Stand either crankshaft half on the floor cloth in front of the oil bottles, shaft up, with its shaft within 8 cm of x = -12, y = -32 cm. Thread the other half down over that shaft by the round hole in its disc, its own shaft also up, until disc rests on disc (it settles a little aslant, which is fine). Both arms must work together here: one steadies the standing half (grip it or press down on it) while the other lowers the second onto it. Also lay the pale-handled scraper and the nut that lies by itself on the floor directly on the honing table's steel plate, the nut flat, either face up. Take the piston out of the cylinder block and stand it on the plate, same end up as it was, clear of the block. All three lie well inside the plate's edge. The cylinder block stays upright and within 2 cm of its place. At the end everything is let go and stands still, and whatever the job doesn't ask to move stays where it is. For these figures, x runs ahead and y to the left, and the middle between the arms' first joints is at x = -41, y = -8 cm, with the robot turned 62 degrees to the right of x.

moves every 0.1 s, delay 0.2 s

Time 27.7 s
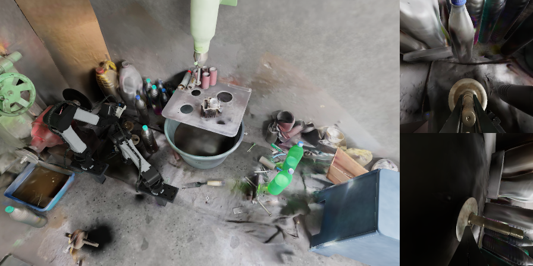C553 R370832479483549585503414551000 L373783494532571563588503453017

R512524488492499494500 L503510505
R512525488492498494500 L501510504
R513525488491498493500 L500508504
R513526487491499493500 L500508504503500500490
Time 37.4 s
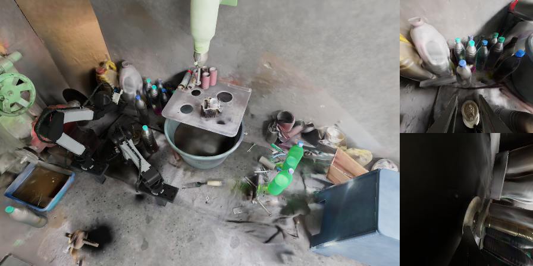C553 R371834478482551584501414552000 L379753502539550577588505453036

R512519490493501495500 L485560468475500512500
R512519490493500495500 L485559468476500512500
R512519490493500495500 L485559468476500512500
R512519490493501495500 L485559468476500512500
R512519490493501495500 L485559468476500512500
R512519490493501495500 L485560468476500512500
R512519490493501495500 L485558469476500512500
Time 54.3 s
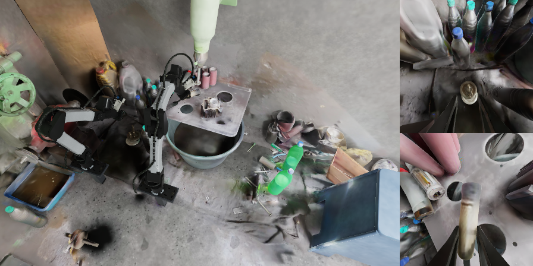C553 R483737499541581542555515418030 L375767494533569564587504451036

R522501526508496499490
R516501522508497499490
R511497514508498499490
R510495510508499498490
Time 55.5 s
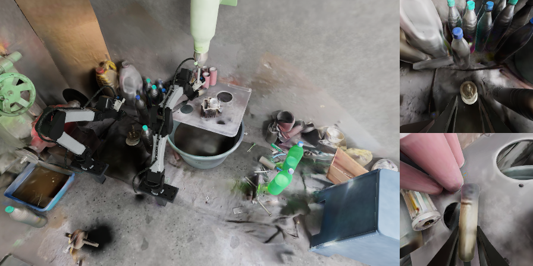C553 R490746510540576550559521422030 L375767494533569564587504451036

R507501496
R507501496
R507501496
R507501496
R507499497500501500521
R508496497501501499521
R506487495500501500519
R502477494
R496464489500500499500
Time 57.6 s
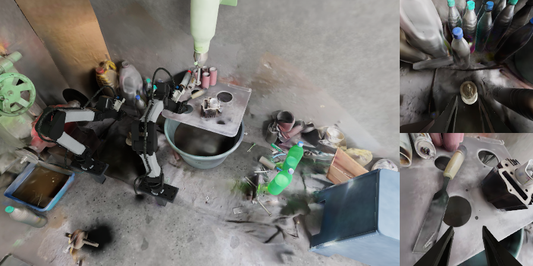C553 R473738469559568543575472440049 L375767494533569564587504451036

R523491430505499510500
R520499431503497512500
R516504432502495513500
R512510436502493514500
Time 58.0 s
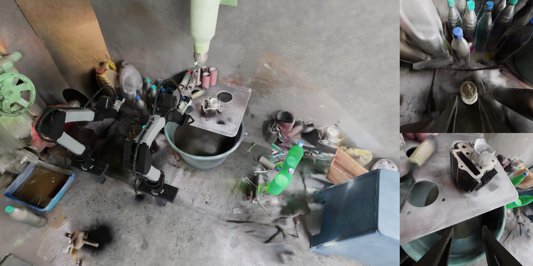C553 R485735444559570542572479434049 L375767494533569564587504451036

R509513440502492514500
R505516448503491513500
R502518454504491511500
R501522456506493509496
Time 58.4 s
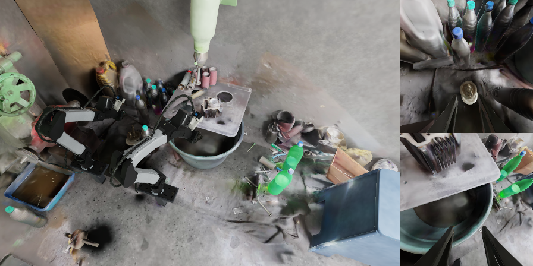C553 R495741418551577538570489429049 L375767494533569564587504451036

R502523457508495506500
R504527457510498504500
R507528460511499502500
R511532463512499500500
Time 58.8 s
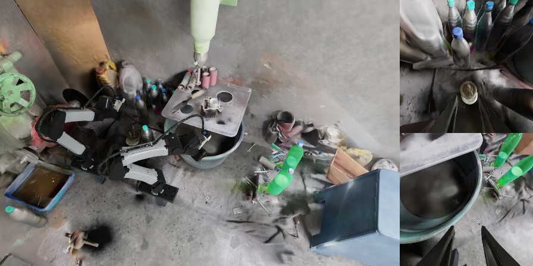C553 R499753398546581537564499423046 L375767494533569564587504451036

R515536466512500499500
R514542469512500498500
R514544472512501496500
R513547477508495492500
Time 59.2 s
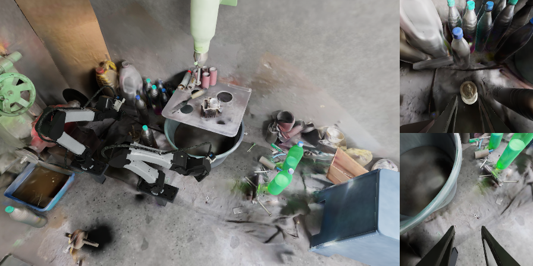C553 R501768383543582539556510418046 L375767494533569564587504451036

R512550481505489488500
R509552489502484484500
R507552493500482482500
R507548498498483481500
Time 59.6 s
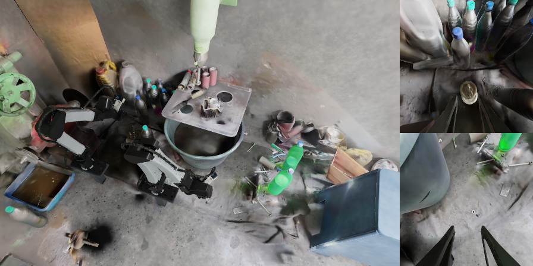C553 R500794375539580545558517420046 L375767494533569564587504451036

R509544499498484480500
R512539500498487481500
R515535500498489482500
R518530502499492484500
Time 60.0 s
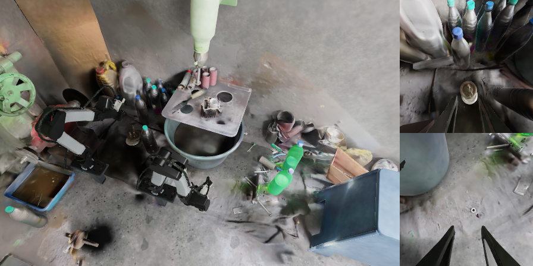C553 R497814374538579549569511429046 L375767494533569564587504451036

R519527503500495486500
R521519504502497488500
R521512505502498490500
R518501505503498492500
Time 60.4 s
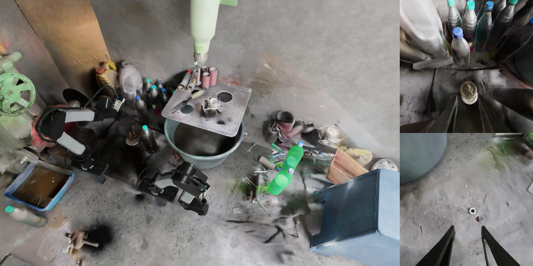C553 R498826374541578548572505431046 L375767494533569564587504451036

R513495506504499494500
R507493506505500497500
R503494507506500499500
R500495508506499500500
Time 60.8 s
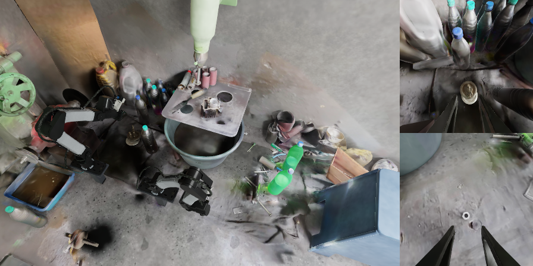C553 R502827374545576546573498432046 L375767494533569564587504451036

R499495508506499500500
R499495508507499500500
R499495508507499500500
R499495509507499501500
R499495508506499501500
R499495508506499500500
R499495508506499501500
R499495508506499501500
R499495508506499501500
R499495508506499501500
R499495508506499501500
R500495507506499500500
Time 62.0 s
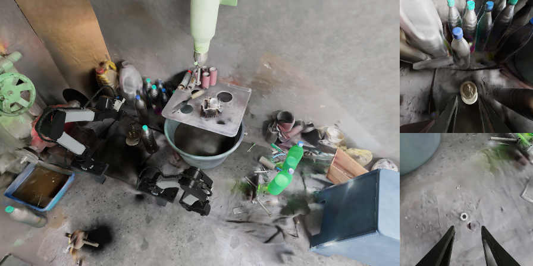C553 R502827374546576547573498432046 L375767494533569564587504451036

R499495506505500500500
R500496504503500500500
R500497502
R500498502
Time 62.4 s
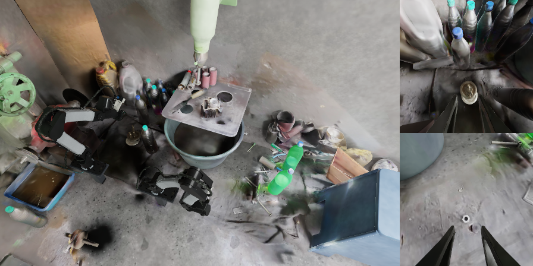C553 R502826375545574550574500433046 L375767494533569564587504451036

R500498502
R500498501
R500498501
R500498501
R502505504500504501500
R504512507498508503500
R505518508498508503500
R507520503497508502500
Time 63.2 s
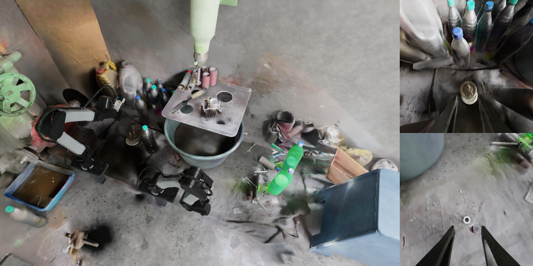C553 R503827377545574550573502432046 L375767494533569564587504451036

R510519497497507499500
R512517496497505498500
R512514496497504497500
R510511497497503498500
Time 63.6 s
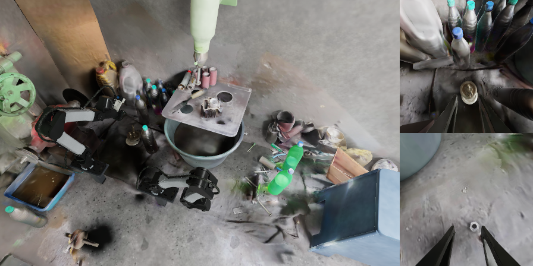C553 R502834380544576548570505429046 L375767494533569564587504451036

R505506497498503499500
R504504496498502499500
R503502496498502499460
R503501496498502499460
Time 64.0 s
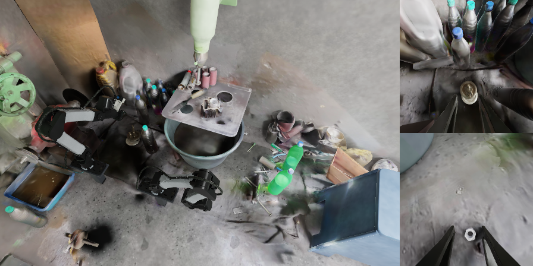C553 R505836380545575548570503429046 L375767494533569564587504451036

R502502496498502500475
R501502497498502500484
R501502497498502500484
R501502497498501500484
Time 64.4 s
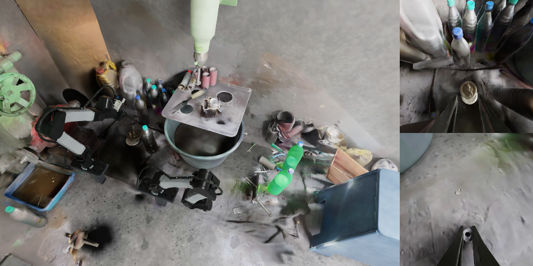C553 R505836380546575547570502428016 L375767494533569564587504451036

R501502497
R501502497
R500502497
R500502497
R500501497
R500501497
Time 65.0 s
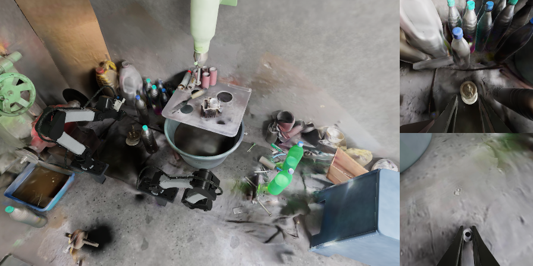C553 R505836380546575547569502428016 L375767494533569564587504451036

R500501497
R500501497
R500501498
R500501497
R500501498
R500501498
R500501498
R500501498
R500501498
R500501498
R500501498
R500501498
R500501498
R500501498
R500501498
R499488496500501499490
R498475494500500498490
R497460494501499497490
R501449493502498495490
R503445497503498495490
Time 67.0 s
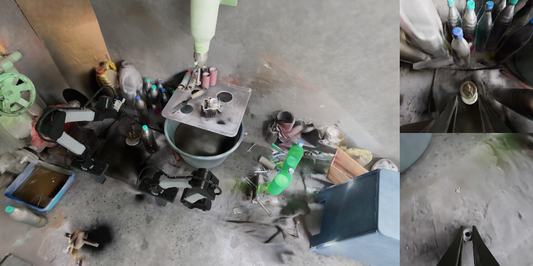C553 R504832378547576545568501427016 L375767494533569564587504451036

R499444504505498498490
R496442509506498500490
R495441511507498502490
R495439512508499503490
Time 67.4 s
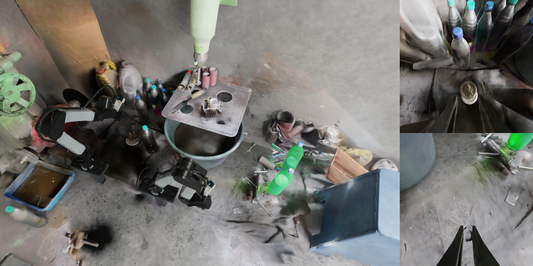C553 R507813375553574542567494426016 L375767494533569564587504451036

R491439513509499505490
R488437517509500506490
R486433521510500506490
R480429530510499507490
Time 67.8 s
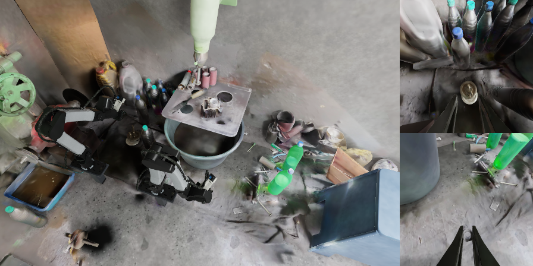C553 R509792374557571541566490426016 L375767494533569564587504451036

R475427535510499508490
R468429543507493509490
R462434546505489510490
R457441550502486511490
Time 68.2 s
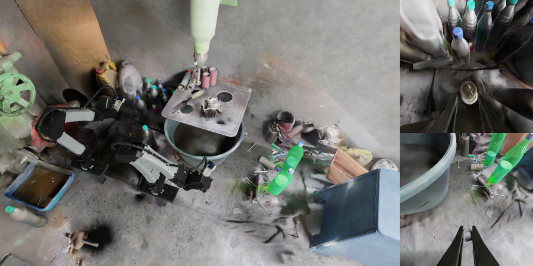C553 R507767383558567546569491428016 L375767494533569564587504451036

R453446551501485511490
R452450554500485509490
R454452553499487507490
R458458555499488506490
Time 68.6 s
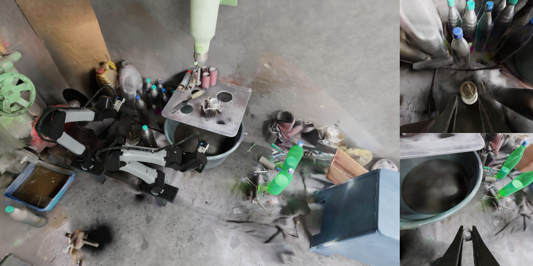C553 R496748401544570556582493444016 L375767494533569564587504451036

R464461555498490504490
R470466557498493502490
R476469559499497500490
R481475563500501499490
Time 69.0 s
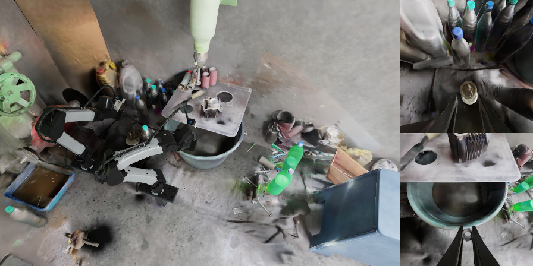C553 R481734425528573562594494465016 L375767494533569564587504451036

R486477567501505496490
R490478574503507494490
R493475579506507492490
R496478581507507492490
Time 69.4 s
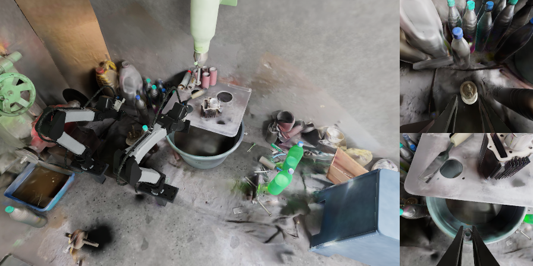C553 R473734445522579557596493472016 L375767494533569564587504451036

R496481582508506492490
R497482582508505493490
R498482583508504493490
R503480575509508495490
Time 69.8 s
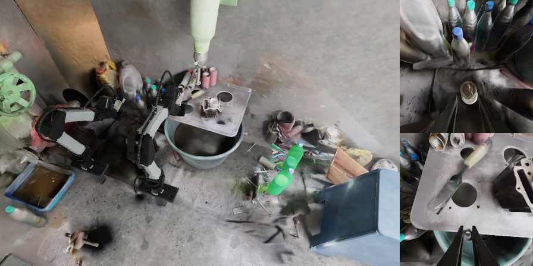C553 R469735471528579555595486472016 L375767494533569564587504451036

R506481567509511498490
R519481546510521502490
R531482530510530506490
R541486505509536509490
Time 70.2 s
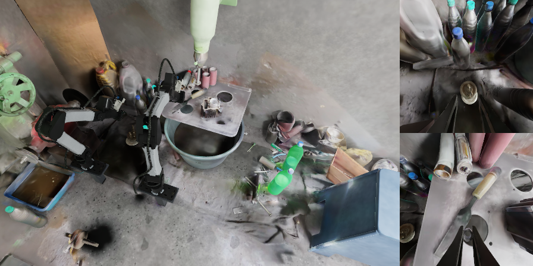C553 R471735495534575556592485464016 L375767494533569564587504451036

R547489490508538511490
R549499481506532509490
R545506483505525507490
R530518492504514504490
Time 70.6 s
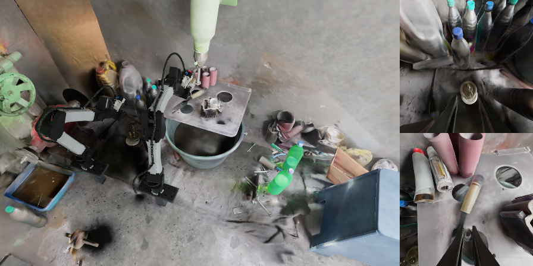C553 R483734496545576547576495436016 L375767494533569564587504451036

R518528501503507502490
R510527506503503501490
R507516510505502500490
R505506511507501499490
